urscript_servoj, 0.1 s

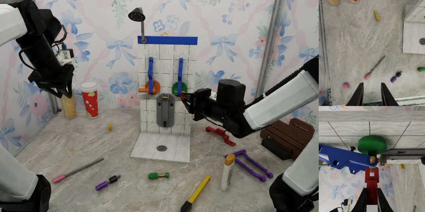R joints 28 77 27 50 -7 90, 346 -91 229, 81 58 0, 0 0 -100, 15. L joints -3 68 85 -79 2 3, 253 289 278, 46 -5 -89, -12 -99 0, 25. Camera -317 18 484, 92 -2 -40, -2 -100 1
servoj([0.4913, 1.3401, 0.4769, 0.8730, -0.1203, 1.5679]) # right
rq_move(213) # right
servoj([-0.0489, 1.1864, 1.4827, -1.3813, 0.0376, 0.0554]) # left
rq_move(184) # left

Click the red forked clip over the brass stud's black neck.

servoj([0.4922, 1.3376, 0.4717, 0.8772, -0.1224, 1.5639]) # right
rq_move(255) # right
rq_move(187) # left
